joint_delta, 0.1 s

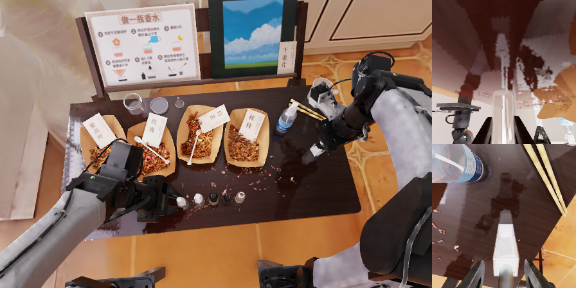R joints -17 103 80 -65 -1 -37, 326 -321 87, 5 2 -100, 35 -94 0, 47. L joints -18 83 39 -35 38 -105, 202 62 41, -5 -62 -78, 99 -11 2, 24. Camera 99 -27 701, 36 -2 -93, -7 -100 0

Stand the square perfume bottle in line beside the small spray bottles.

R501515485530502505470 L499527517496494515489
